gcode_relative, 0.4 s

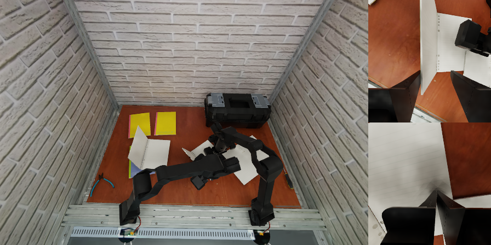R 342 -156 16, 8 2 -100, 40 -92 1, 0. L 181 -68 133, 38 -1 -92, 60 -76 26, 48. Camera -122 52 890, 63 0 -78, 1 -100 1

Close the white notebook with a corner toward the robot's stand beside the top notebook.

T1 G91 G1 X-0.2 Y-0.2 Z-0.2
T2 G91 G1 X3.6 Y-6.4 Z1.2 A0.2 B-0.7 C0.6 S47.8
